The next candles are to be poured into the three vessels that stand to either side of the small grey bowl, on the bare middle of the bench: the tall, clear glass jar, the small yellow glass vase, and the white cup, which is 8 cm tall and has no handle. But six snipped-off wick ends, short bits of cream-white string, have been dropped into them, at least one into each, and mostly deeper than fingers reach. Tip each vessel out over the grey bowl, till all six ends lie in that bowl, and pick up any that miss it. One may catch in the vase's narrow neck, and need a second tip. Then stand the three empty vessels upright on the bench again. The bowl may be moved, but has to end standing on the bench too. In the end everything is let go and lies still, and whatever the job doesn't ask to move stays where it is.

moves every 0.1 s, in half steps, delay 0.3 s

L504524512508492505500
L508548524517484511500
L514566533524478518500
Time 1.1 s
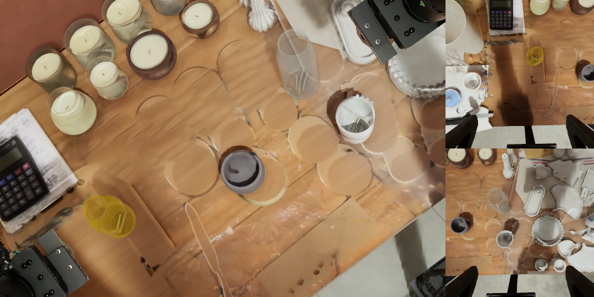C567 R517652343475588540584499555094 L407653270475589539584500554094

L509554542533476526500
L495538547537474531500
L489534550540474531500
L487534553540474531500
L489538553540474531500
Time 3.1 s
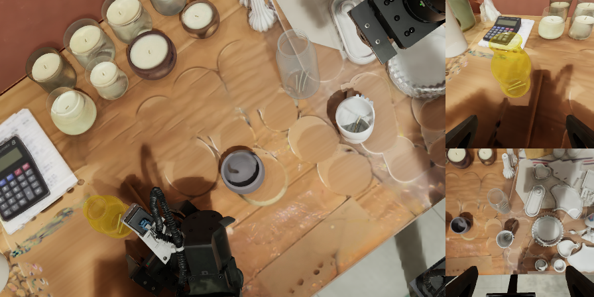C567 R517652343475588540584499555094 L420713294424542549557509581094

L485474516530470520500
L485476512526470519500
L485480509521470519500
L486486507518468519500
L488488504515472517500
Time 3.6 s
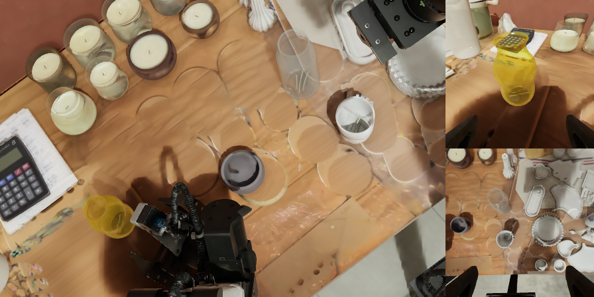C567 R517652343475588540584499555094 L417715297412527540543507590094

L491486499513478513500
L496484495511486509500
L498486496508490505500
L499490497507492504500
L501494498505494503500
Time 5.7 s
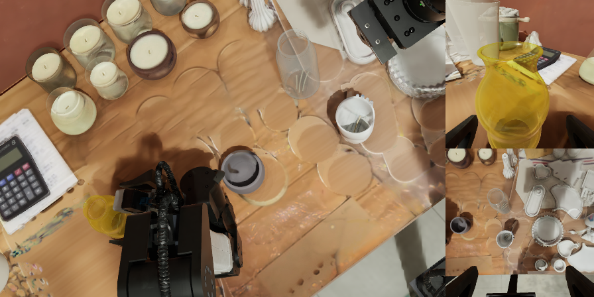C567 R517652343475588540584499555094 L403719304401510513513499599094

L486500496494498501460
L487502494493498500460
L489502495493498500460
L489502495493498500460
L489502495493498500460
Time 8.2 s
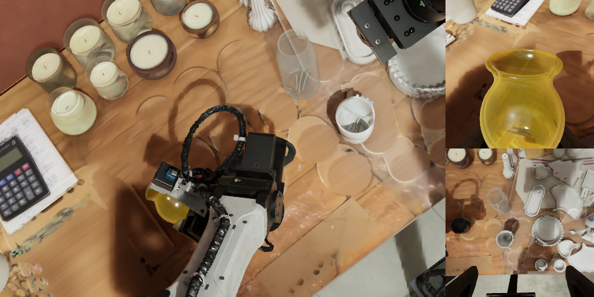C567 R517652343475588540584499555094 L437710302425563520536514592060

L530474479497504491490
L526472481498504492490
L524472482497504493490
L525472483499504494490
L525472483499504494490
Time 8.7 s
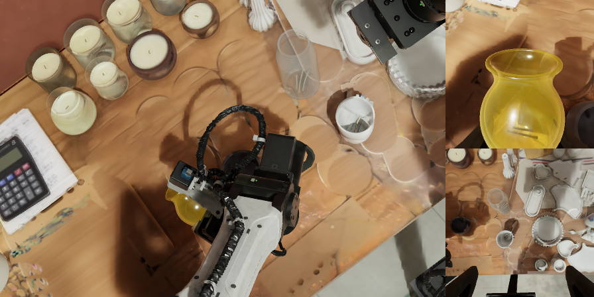C567 R517652343475588540584499555094 L444711300431569521543516589060

L520472484
L513470484
L507468486
L505468484
L504468486
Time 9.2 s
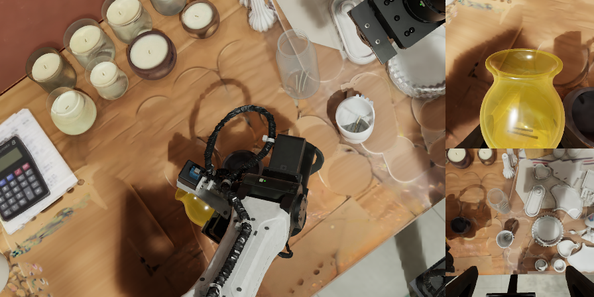C567 R517652343475588540584499555094 L447712300434572521546516587060

L504468486
L503474488
L502484489
L499496490
L497502493
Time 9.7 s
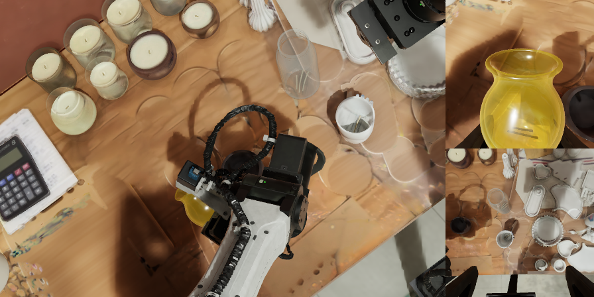C567 R517652343475588540584499555094 L448709299435572522546514588060

hold
hold
hold
L499502502470532509490
L499502502441564521490
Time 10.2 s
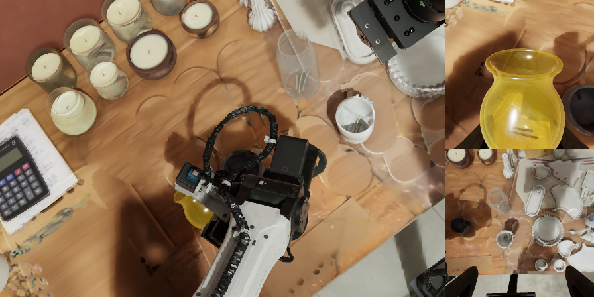C567 R517652343475588540584499555094 L448708298434572522546515588060

L499502502417590529490
L499502502404604533490
L499502502398612536490
L499502502395616537490
L499502502392618537490
L499502502392618537490
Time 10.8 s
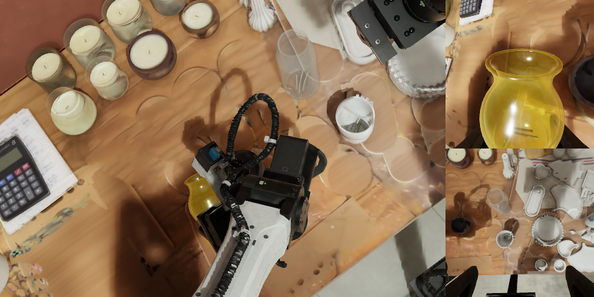C567 R517652343475588540584499555094 L448708298435572522570548553060

L487502513408596531490
L475500527424572525490
L469498537437554519490
L465504539443544518490
L468508527446540517490
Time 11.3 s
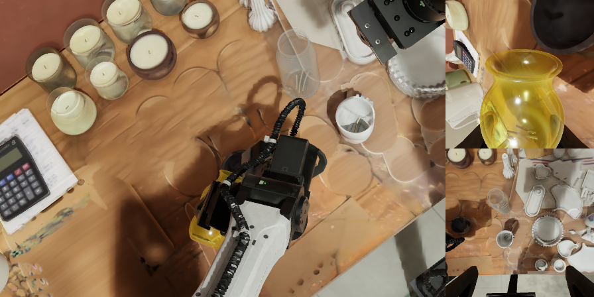C567 R517652343475588540584499555094 L448707299435573522566569469060

L477508521449538517490
L484504513466532526490
L489504510483524534490
L491504506495520544490
L495508504502518549490
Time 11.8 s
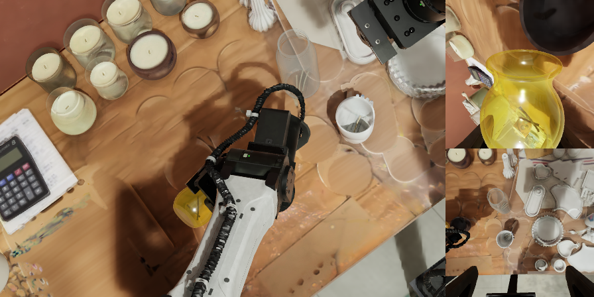C567 R517652343475588540584499555094 L444704305434572519548561436060

L498508506508518550490
L495504511512516551490
L494502513514514552490
L497498515515514553490
L501498513515512553490
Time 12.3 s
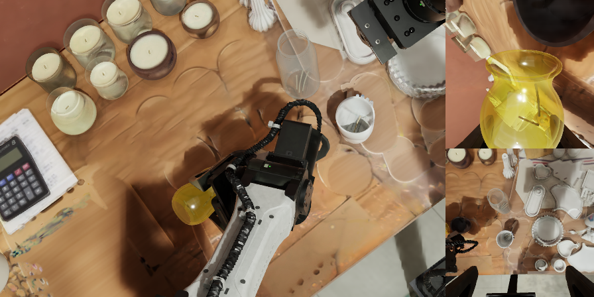C567 R517652343475588540584499555094 L445703305422557527526567431060

L503496509516512556490
L502494511510510550490
L501494510505508544490
L500492514495506537490
L500492514485506531490
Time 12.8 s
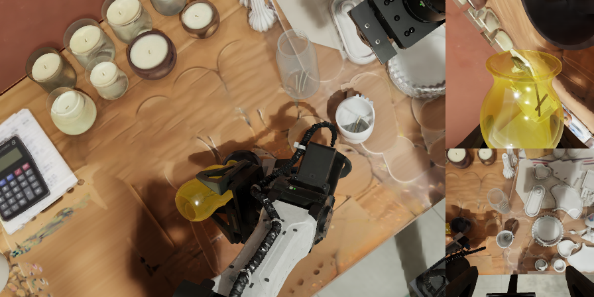C567 R517652343475588540584499555094 L446702306413532538500576435060

L502496516473506530490
L504496519467506529490
L507494526461508530490
L508492532459508530490
L511492534453508532490
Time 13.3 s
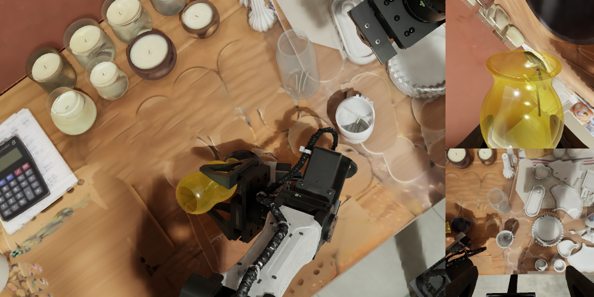C567 R517652343475588540584499555094 L446700308411521541485570430060

L514496538452508533490
L515498536448510535490
L514502530443510537490
L515504529443510537490
L516504530443510537490
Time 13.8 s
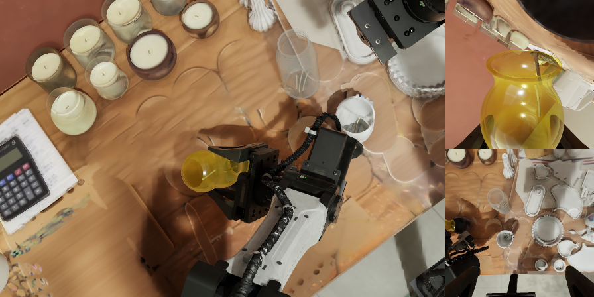C567 R517652343475588540584499555094 L449697315412521542473550418060

L515506524443512537490
L513508520443510537490
L506510513456508531490
L505510515459506530490
L504510512459506530490
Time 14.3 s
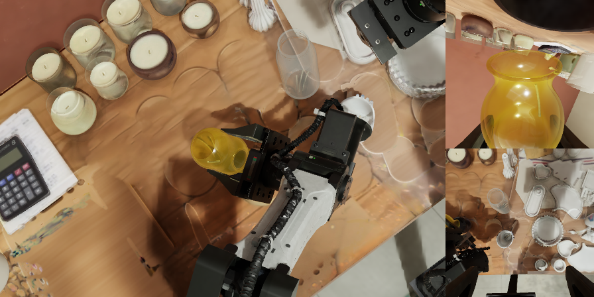C567 R517652343475588540584499555094 L452696321412521542461520410060

L505510515464506526490
L505510515461506527490
L505512515460506529490
L505512518461506527490
L502514511469504522490
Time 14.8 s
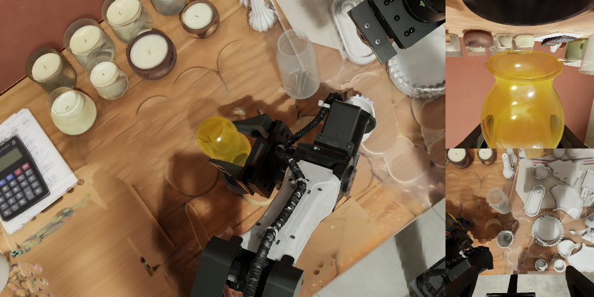C567 R517652343475588540584499555094 L454696324412520543456496410060

L501514506478502519490
L499514502485500516490
L499514502487500516490
L498514499488500514490
L498512499491500513490
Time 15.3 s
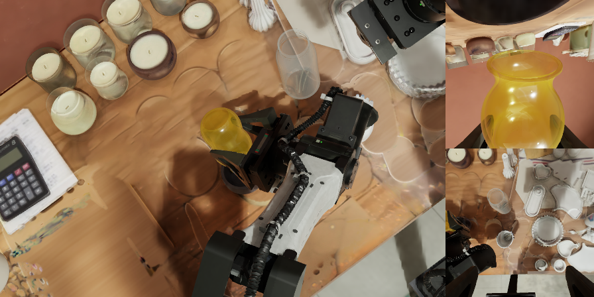C567 R517652343475588540584499555094 L455696326412520543454481413060

L500510500492500512490
L500504500496500507490
hold
hold
hold
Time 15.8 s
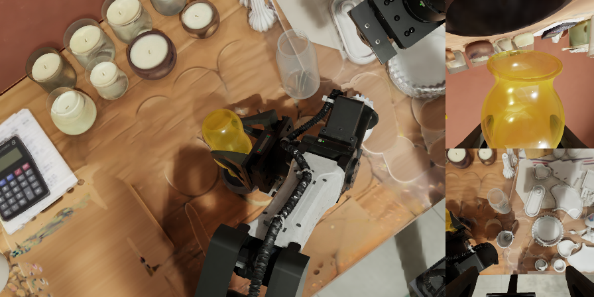C567 R517652343475588540584499555094 L455698326411518542455474415060

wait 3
L500488500513498494490
L500476500527496489490
L500478500567488470490
L500480500604482451490
L500484500633478439490
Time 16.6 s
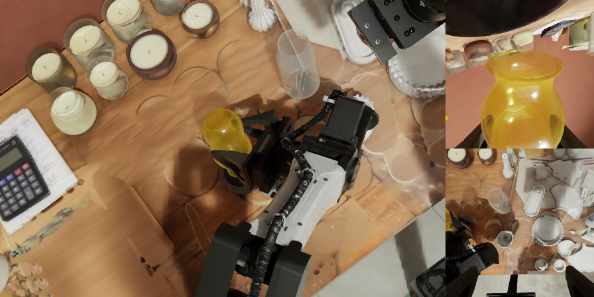C567 R517652343475588540584499555094 L455698326411517542455473415060

L499486497647476431490
L499486497655474427490
L499488497659472425490
L499488497663472422490
L498488499665472424490
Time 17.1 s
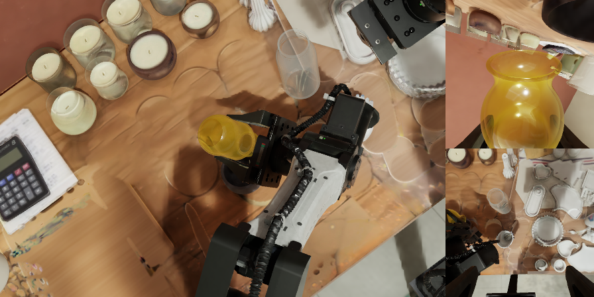C567 R517652343475588540584499555094 L455696326411517542467538413060

L500486500665472424490
L500486500666472422490
L500486500666472422490
L500486500666472422490
L472486489636474438490
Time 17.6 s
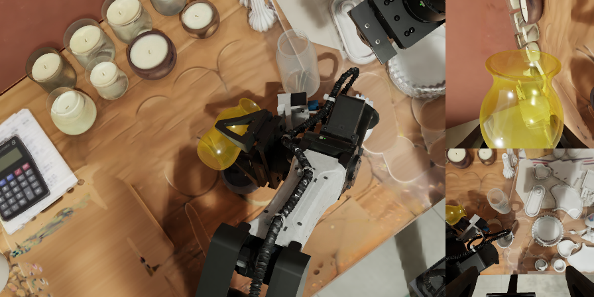C567 R517652343475588540584499555094 L454696326410517541507597477060

L443484477606476455490
L442484476572480470490
L427480476564480475490
L422478480565478478490
L427482476557482482490
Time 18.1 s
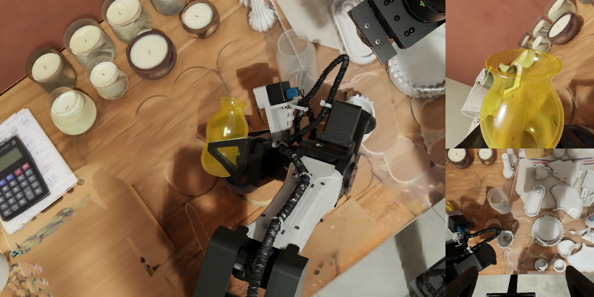C567 R517652343475588540584499555094 L452698323410516540536580547060

L425484480559480483490
L423488479560480484490
L429488480555482486490
L426490478555482488490
L423490479558482488490
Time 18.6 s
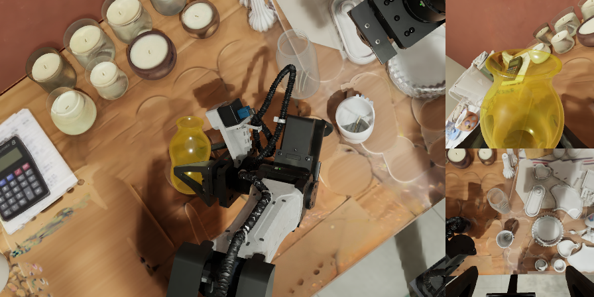C567 R517652343475588540584499555094 L439699318407515534535566567060

L431490481557484489490
L428492482559482491490
L427496484560482492490
L433502482556484491490
L430518478554486494490
